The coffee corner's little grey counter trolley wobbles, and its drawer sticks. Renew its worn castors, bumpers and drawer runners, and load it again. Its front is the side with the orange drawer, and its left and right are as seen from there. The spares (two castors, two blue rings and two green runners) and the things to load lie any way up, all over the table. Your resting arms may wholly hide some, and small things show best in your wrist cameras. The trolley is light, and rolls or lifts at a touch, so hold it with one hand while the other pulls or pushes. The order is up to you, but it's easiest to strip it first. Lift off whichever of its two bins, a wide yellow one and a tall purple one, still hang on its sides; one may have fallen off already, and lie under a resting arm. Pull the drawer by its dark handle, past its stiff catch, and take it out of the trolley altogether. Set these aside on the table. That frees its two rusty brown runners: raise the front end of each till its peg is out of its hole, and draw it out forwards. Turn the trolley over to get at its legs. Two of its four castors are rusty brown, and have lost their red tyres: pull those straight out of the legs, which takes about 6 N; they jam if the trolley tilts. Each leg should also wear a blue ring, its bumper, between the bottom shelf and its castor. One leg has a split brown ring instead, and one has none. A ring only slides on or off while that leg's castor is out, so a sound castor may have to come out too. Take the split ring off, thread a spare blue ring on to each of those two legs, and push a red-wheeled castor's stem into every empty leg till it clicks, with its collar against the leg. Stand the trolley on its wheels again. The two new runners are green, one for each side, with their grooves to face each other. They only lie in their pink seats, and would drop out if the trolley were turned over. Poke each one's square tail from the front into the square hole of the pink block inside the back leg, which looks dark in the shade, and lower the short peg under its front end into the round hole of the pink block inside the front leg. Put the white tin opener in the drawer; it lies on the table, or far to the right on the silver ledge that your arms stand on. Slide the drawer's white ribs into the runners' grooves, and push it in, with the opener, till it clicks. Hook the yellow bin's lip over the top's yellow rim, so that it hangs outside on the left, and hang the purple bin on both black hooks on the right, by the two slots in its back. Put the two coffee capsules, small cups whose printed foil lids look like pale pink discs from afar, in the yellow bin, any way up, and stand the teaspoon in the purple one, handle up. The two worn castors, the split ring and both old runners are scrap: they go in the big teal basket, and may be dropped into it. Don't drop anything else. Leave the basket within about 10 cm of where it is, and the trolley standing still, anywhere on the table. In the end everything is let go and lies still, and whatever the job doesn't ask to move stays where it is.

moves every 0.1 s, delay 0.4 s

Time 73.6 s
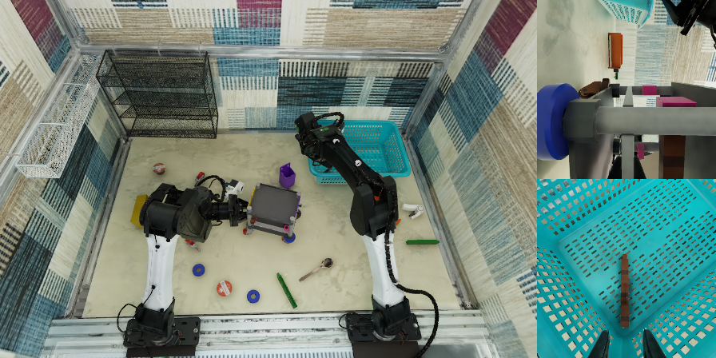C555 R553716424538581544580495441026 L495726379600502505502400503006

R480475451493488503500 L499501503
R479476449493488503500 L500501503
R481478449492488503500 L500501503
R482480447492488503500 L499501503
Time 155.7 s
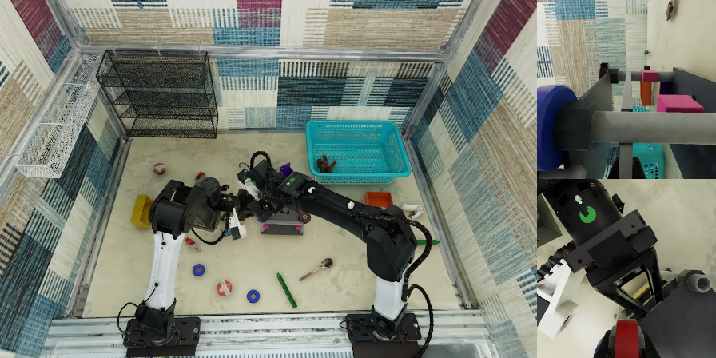C555 R494712374468589532569499572020 L502724379599500484501600503006

R505501491496499497512 L498507503494496502496
R505501491497499497510 L498508503494496502496
R494495501501499503500 L498507503494496501496
R492495503502500504500 L498507503494496501496
R492495503502499504500 L498507503494496502496
R495485499502499504500 L498508502494497502496
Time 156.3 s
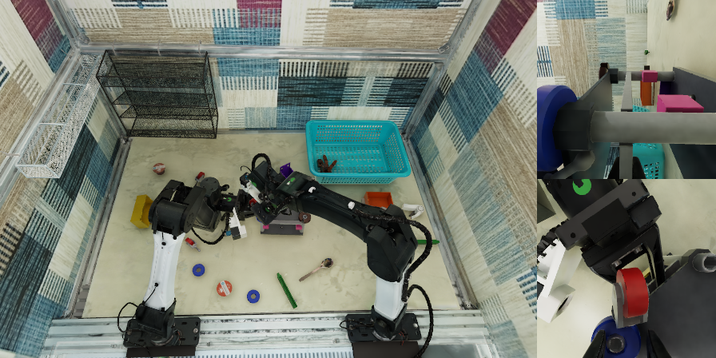C555 R498714371473592528569498573031 L502724379599500485501600503006

R498475494502499504500 L499508502494497502496
R505462494502500503525 L499507502495497501496
R509449495503500504525 L499507502495497501496
R516443503505501506514 L498507502495497502496
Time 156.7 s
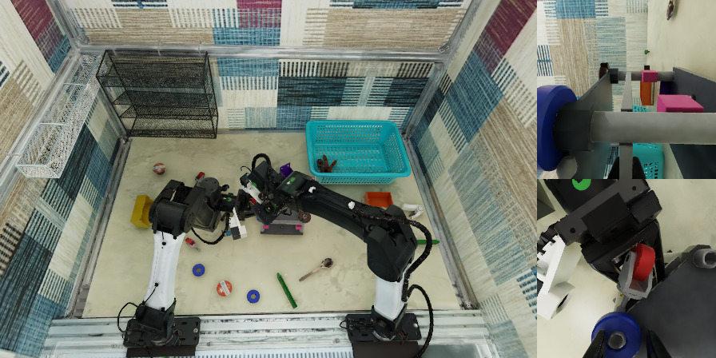C555 R498714371473592528569498573031 L502724379599499485501600503006

R522441509507502509500 L498507502495497502496
R525447511507503509500 L499507502495497501496
R528465512507503508500 L499507501496497501496
R528480511507502507500 L499507501496497501496
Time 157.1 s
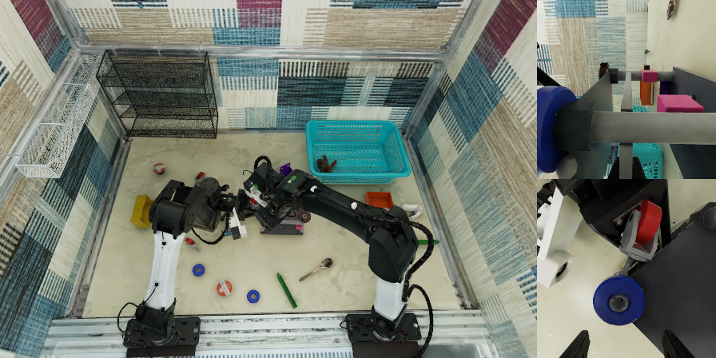C555 R504711365481596520568498573055 L502724379599499485501600502006

R527491510507501506500 L499507501495497501496
R517491512507501507500 L498507501495497501496
R509489515509500508500 L499507501495497501496
R505487516510500509500 L499507501496497501496
